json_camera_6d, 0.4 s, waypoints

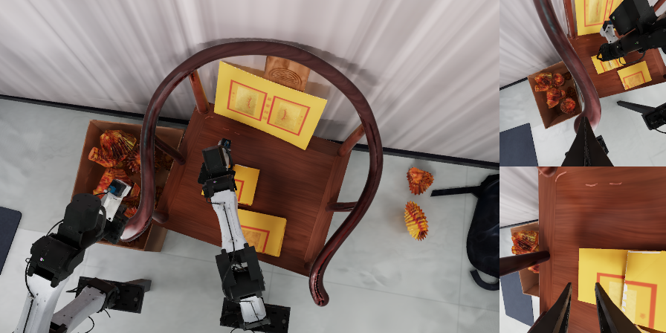R -115 18 1329, -20 -15 97, 94 26 23, 34. L -319 107 1054, 29 -28 92, 85 51 -11, 0. Camera 1374, 0 -21 -98
{"right": {"position": [-0.115, 0.018, 1.329], "rotation": [0.290, -0.953, -0.085, 0.937, 0.265, 0.230], "gripper": 0.034}, "left": {"position": [-0.319, 0.107, 1.054], "rotation": [0.435, -0.813, -0.387, 0.853, 0.510, -0.113], "gripper": 0.000}}

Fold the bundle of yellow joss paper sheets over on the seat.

{"right": {"position": [-0.130, 0.013, 1.343], "rotation": [0.312, -0.944, -0.108, 0.924, 0.274, 0.268], "gripper": 0.034}, "left": {"position": [-0.319, 0.107, 1.053], "rotation": [0.440, -0.810, -0.387, 0.851, 0.514, -0.108], "gripper": 0.000}}
